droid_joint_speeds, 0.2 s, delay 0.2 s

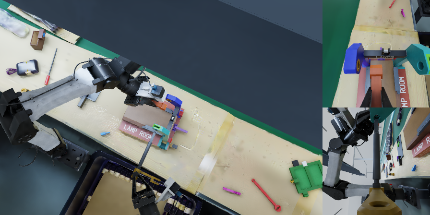R joints 101 103 40 61 52 90, 49 54 187, 66 75 -1, 0 -1 -100, 20. L joints -28 92 75 -45 37 47, 287 115 184, 5 -70 -71, -100 -8 1, 14. Camera 64 -26 1053, 24 12 -96, 45 -89 0

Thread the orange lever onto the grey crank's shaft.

[0.00, 0.00, 0.00, 0.00, 0.00, 0.00, 1.00, -0.01, 0.01, 0.00, 0.02, -0.01, -0.02, 1.00]
